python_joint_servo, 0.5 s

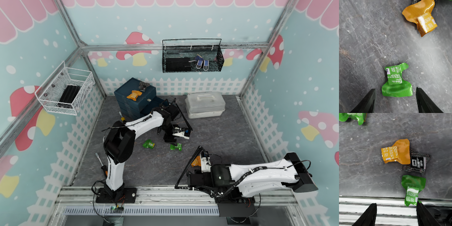R joints 90 64 45 -68 26 85, 75 -137 108, 43 3 -90, 6 -100 0, 57. L joints -40 114 90 -56 23 66, 278 -12 87, -13 -41 -90, -95 30 1, 57. Camera -136 30 859, 63 0 -78, 0 -100 0
right.servo_j([1.564, 1.121, 0.789, -1.195, 0.449, 1.490])
right.gripper.move(0.057)
left.servo_j([-0.701, 1.989, 1.568, -0.979, 0.408, 1.159])
left.gripper.move(0.057)

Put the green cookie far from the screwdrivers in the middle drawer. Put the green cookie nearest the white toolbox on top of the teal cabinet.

right.servo_j([1.689, 1.084, 0.710, -1.286, 0.450, 1.767])
right.gripper.move(0.058)
left.servo_j([-0.701, 1.989, 1.568, -0.979, 0.415, 1.162])
left.gripper.move(0.058)
